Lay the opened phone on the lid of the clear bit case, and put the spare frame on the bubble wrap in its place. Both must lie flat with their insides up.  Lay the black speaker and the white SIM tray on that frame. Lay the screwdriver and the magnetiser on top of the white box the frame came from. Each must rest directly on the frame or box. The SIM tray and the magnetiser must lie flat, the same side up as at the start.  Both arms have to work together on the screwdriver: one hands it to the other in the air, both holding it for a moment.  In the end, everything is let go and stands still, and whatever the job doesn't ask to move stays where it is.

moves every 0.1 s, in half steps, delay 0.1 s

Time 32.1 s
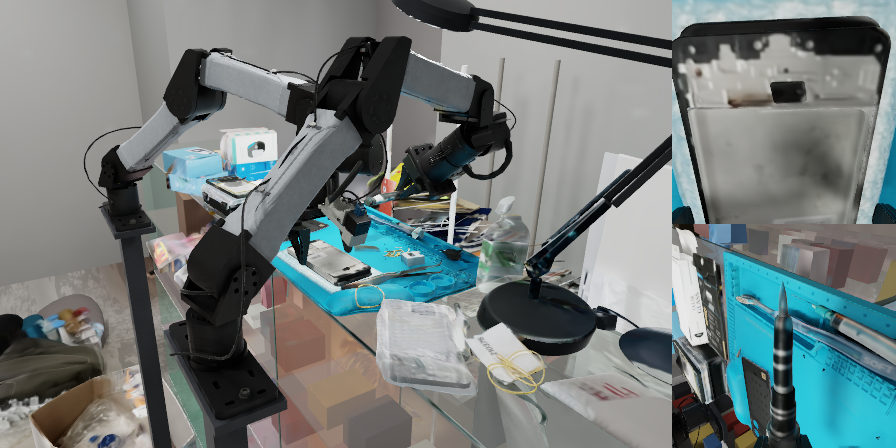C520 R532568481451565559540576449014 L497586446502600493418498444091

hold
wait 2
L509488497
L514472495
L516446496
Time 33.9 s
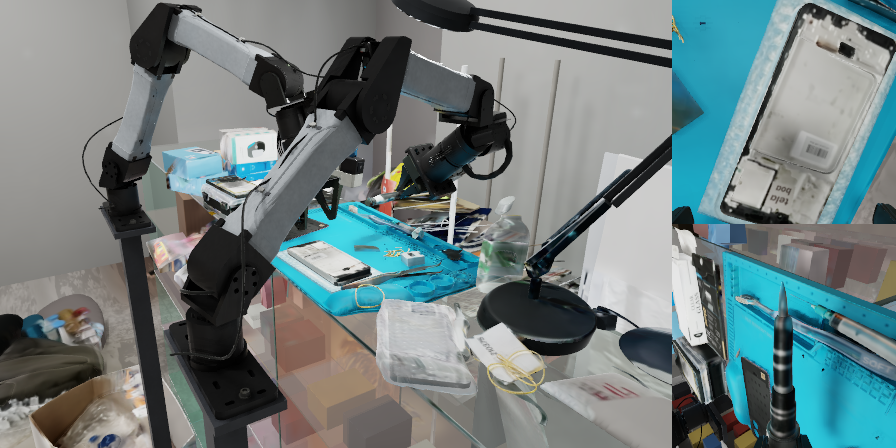C520 R532568481452565559540576449014 L493574457524592469451484414091

L480446525456460498495
L482448525456460500492
L484452524456462503495
L485454525455462505492
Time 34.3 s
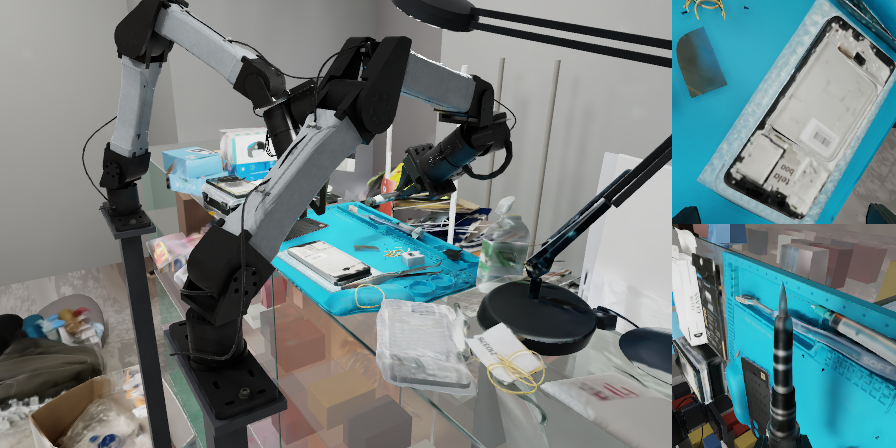C520 R532568481452565559540576449014 L491572461531587461467471410084

L487456527455462505495
R484498504 L487458527453462506492
R469496508 L488458525455464507494
R445494511 L488458525454466510491
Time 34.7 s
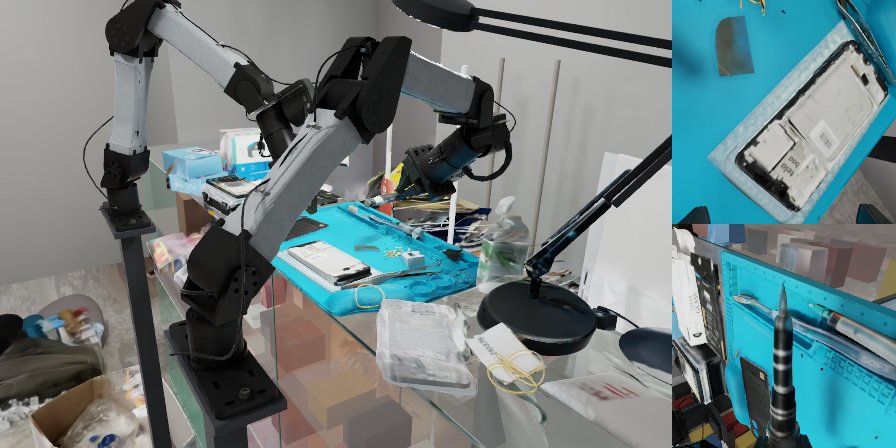C520 R532569481451565559539576449014 L490571467538579452488453412074

R425484519 L488458525454466510494
R413480522 L489456527454466510490
R412484521 L489458527454466513492
R420494515 L491458528456468514487
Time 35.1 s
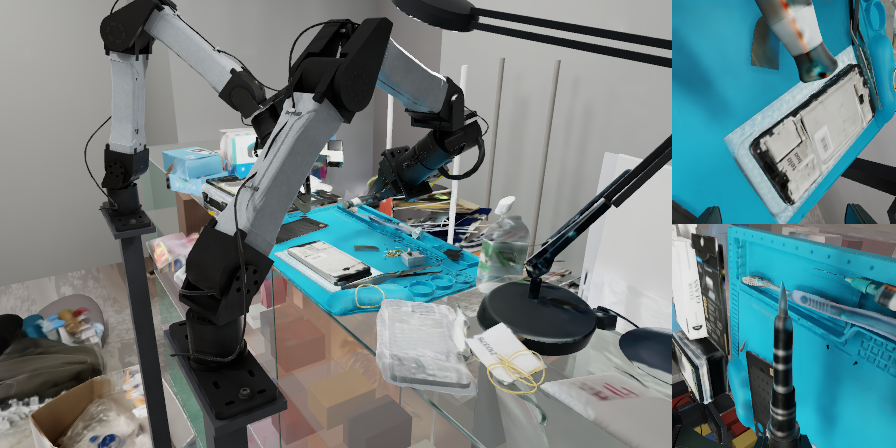C520 R520569483452565559541576450014 L489571472543572446508438422061

R425500514496504504490 L491458528457468516491
R432502513496504504490 L491456528460470516488
R436500514497504503490 L492454527461472515492
R443490518 L495454524469478511494
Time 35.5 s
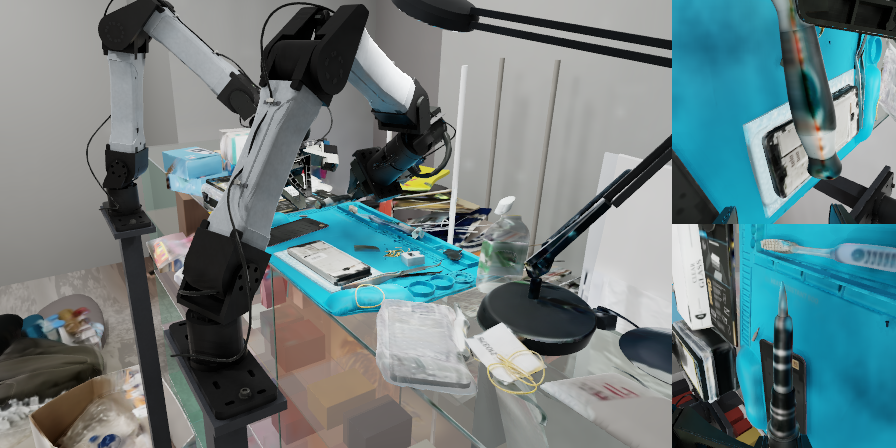C520 R508571486451565558541576450014 L488570478546568443529428438045

R449482521 L494456522474484508500
R457474524 L494456520480490502500
R465472525 L494458517484494501500
R481478518 L494460511489498497500
